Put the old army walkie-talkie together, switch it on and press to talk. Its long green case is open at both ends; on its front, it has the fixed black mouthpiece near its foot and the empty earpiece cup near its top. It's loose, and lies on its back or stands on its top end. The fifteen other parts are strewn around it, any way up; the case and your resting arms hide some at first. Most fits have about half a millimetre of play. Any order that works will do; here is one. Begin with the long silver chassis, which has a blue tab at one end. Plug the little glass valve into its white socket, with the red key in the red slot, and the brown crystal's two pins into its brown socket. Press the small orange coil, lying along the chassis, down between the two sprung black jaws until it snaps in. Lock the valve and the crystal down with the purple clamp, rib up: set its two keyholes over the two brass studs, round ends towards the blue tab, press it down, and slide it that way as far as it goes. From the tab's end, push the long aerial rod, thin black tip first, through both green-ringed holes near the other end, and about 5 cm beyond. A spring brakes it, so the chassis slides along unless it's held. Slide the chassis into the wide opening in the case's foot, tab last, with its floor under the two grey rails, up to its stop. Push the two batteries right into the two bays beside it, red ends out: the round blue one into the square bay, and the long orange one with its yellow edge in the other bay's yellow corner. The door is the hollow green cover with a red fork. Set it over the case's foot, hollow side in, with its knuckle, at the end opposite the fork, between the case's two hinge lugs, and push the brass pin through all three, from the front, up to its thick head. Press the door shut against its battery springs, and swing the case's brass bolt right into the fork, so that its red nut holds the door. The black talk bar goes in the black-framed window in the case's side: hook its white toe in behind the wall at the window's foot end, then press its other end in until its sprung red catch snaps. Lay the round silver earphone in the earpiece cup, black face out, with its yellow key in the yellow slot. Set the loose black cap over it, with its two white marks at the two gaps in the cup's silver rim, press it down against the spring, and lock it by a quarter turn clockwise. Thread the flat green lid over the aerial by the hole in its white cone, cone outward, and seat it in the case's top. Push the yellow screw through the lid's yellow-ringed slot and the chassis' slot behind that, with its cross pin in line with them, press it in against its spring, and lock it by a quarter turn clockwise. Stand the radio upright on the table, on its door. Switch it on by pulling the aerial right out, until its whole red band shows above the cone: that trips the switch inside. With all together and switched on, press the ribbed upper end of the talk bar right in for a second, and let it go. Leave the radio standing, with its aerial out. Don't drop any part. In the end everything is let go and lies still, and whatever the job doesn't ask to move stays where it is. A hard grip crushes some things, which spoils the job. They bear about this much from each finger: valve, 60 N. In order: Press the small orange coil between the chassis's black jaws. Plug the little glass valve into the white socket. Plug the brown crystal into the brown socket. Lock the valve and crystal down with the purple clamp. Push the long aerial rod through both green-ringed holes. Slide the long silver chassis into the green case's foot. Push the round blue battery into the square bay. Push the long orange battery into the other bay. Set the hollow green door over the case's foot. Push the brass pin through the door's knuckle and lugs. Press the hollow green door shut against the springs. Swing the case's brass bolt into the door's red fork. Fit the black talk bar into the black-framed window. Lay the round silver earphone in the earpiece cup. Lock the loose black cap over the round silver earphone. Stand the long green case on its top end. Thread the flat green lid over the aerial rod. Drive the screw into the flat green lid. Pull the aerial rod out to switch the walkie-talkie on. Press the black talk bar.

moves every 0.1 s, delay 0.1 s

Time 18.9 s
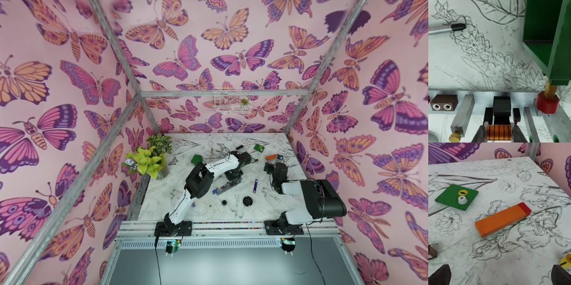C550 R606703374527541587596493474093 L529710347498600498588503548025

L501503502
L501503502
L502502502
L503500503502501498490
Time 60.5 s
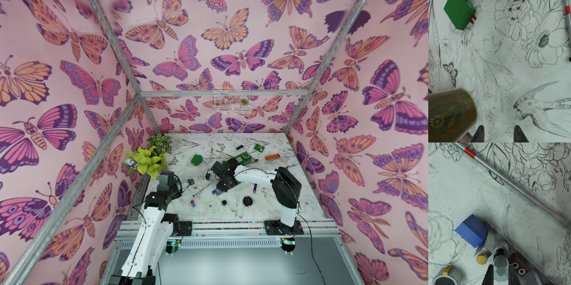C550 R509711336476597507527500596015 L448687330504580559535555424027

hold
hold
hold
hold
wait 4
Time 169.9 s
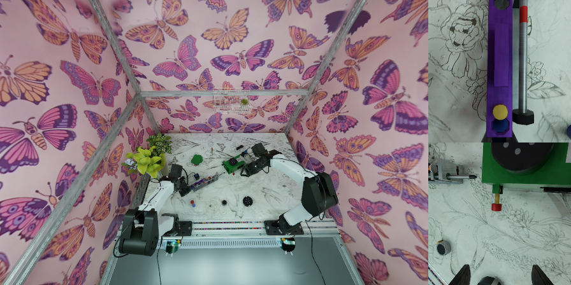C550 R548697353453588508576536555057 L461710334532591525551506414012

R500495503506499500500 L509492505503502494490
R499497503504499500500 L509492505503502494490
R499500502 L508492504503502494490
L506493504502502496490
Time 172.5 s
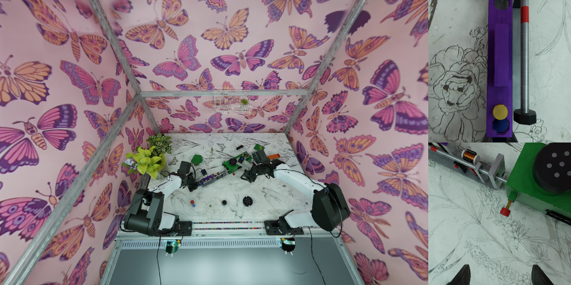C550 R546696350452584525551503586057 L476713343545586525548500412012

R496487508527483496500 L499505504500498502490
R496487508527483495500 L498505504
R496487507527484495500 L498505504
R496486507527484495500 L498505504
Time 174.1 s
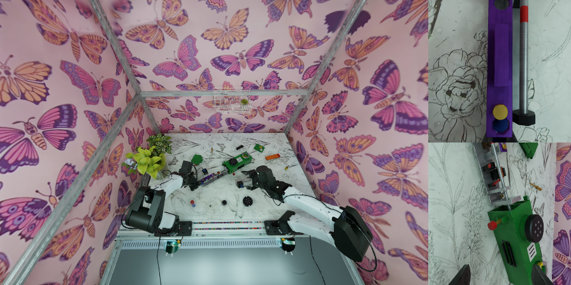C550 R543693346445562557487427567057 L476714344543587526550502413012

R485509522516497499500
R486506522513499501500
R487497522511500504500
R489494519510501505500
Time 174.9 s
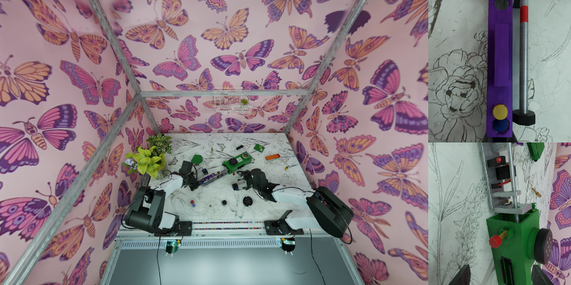C550 R537703352445557561480420557057 L476714344543587526550502413012

R494499510504501503500
R494499510504501502500
R496496508504501502500
R497494507504501502500
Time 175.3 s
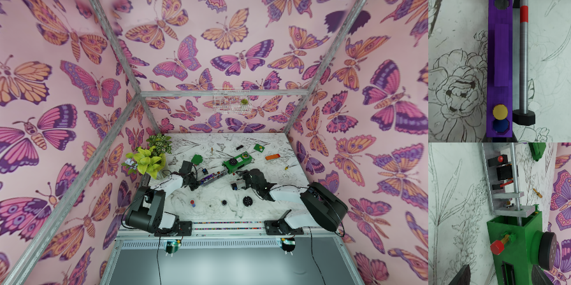C550 R536706353445557561480420556057 L476714344543587526550502413012

R497492507504501503500
R498493506503501502500
R498494506503501502500
R499495505503501502500
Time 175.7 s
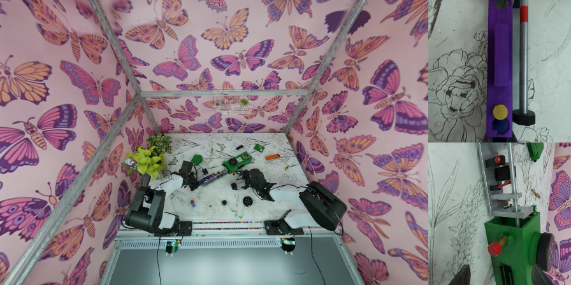C550 R536705354444555562481419555057 L476714344543587526550502413012

R499495505
R499496504
R500498502
hold
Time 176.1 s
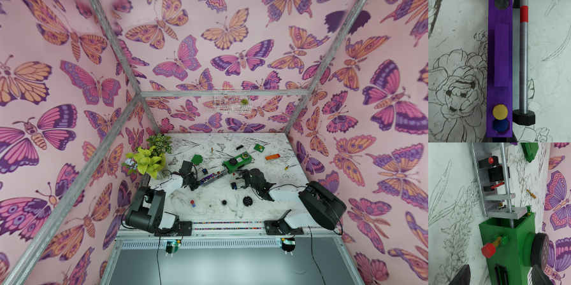C550 R536704355443553563483417553057 L476714344543587526550502413012

hold
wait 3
L501501497498499500490
L502501495
L503501496
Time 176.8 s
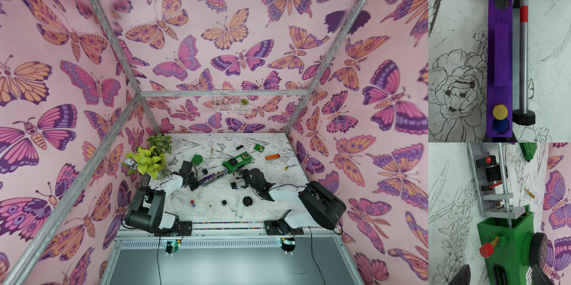C550 R536703355443552564483417553057 L477714343543587525550501413012

L503501498
L503500501
L502500502
L501500503
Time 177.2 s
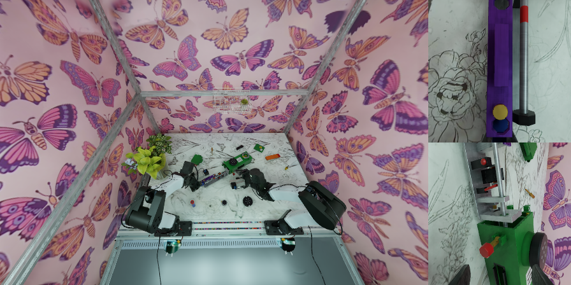C550 R536703355443552564483417553057 L478714342543587524550499413012

L500499504
L500499504
L500498504
L500498504
L500498504
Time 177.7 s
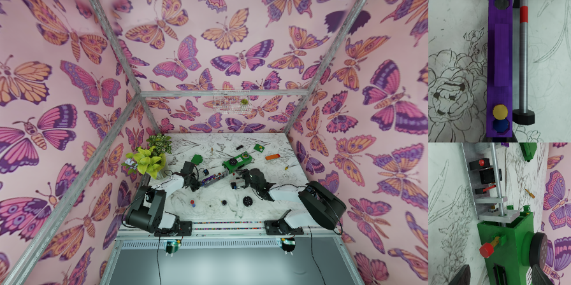C550 R536703355443552564483417553057 L478715342543587524550499413012

L500498504
L500498504
L500498504
L500498504
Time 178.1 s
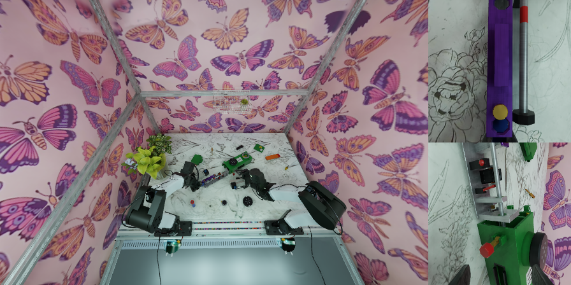C550 R536703355444553564483417553057 L478715342542587524550499414012

L500498503
L500498503
L500498502
L500498502
L500498502
L500498502
L500499502
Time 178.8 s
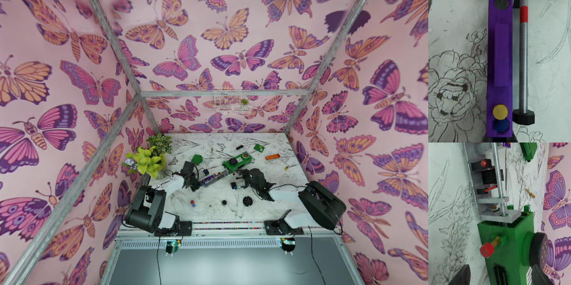C550 R536703355444553564483417553057 L478714343543587525550500414012

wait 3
L497500500
L494500501
L495500501
L498500500
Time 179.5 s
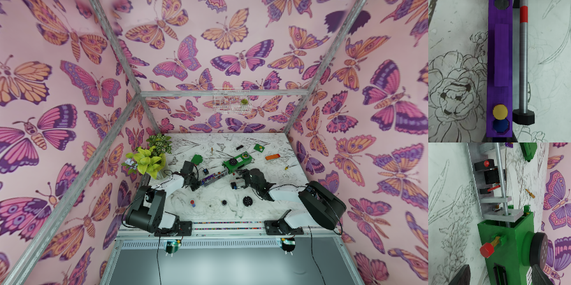C550 R536703355444553564483417553057 L477714344542587526552501414012

L503501499
L505501499
L505501500
L504500500
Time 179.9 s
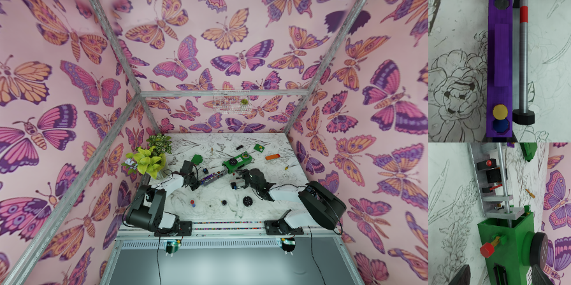C550 R536703355444553564483417553057 L477714344542587525551500414012

L503500500
L502500499
L502500499
L502500499
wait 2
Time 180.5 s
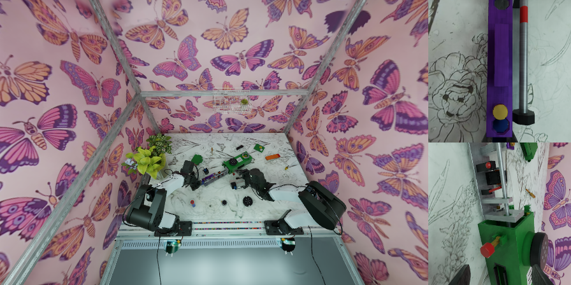C550 R536703355444553564483417553057 L478714344542587525551500414012

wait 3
L502500499
L502500500499500500490
L502500500
hold
hold
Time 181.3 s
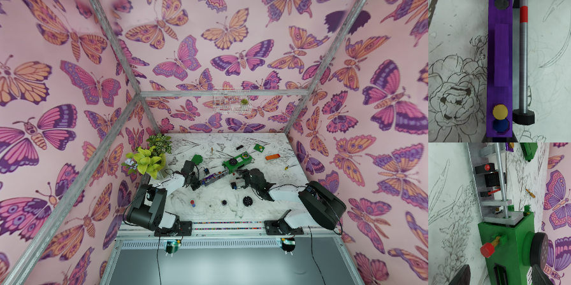C550 R536703355444553564483417553057 L478714344543587525550500414012

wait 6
L500501498
L500502498
L500502498
L499502498
L500502499
L501503500
L502503500
L503502501
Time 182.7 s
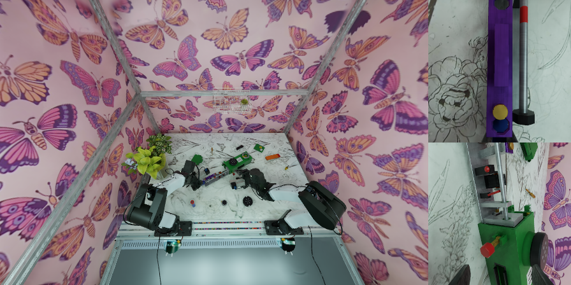C550 R536703355444553564483417553057 L479715344543587524550499414012

L503500503
L504500504
L504500505
L505500505
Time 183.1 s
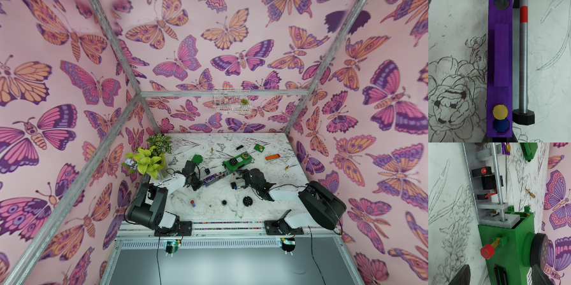C550 R536703355444553564483417553057 L480715344543587523551498414012

L505499505501500500490
L505499506
L503499505
L502500504
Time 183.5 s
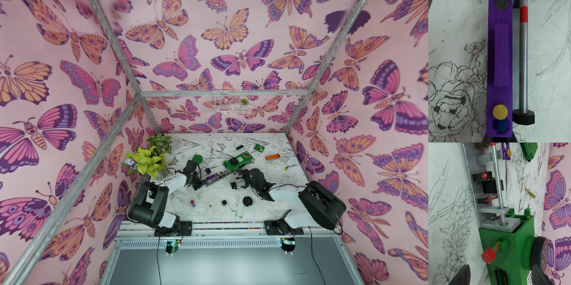C550 R536703355444553564483417553057 L481715345543587523550498414012

L501500503
L501500503
L501500503
L501500503
L501500503
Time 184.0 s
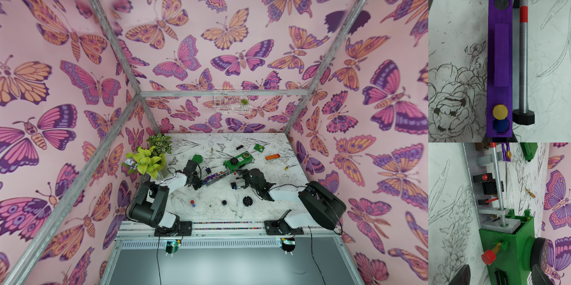C550 R536703355444553564483417553057 L481715345543587523550498414012

L500499502
L500499502
L500499502
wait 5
L497498500
L495497500500499501490
L495495499
L496493497499500502490
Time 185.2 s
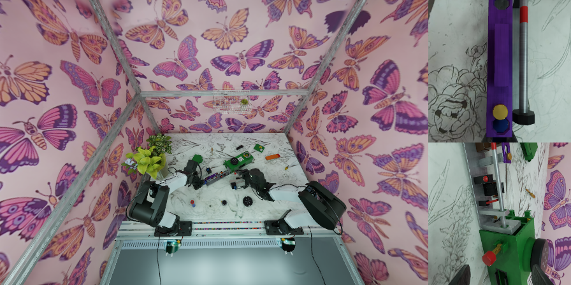C550 R536703355444553564483417553057 L481715345542588524551499414012

L496491495498500503490
L496490494498500503490
L496492493
L496493493
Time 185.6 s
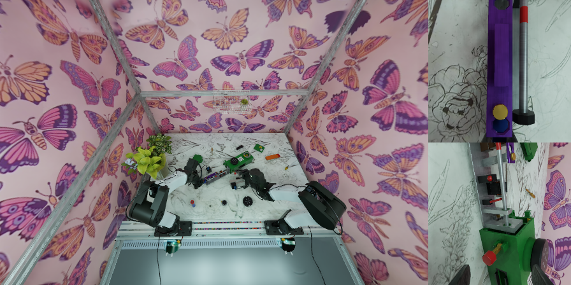C550 R536703355444553564483417553057 L481713346540589524551500414012

L498495494
L500495495
L502495496
L503495496
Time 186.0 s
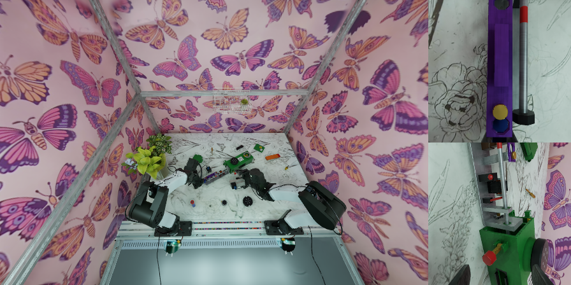C550 R536703355444553564483417553057 L481713346538589524551501414012

L502496496
L502496496
L501497496
L501497496
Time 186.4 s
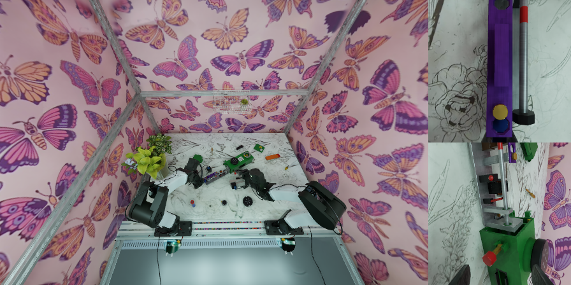C550 R536703355444553564483417553057 L481713346538589524552501414012

L501497496
L501497496
L501497496
L501497497
L501497497
L501498498
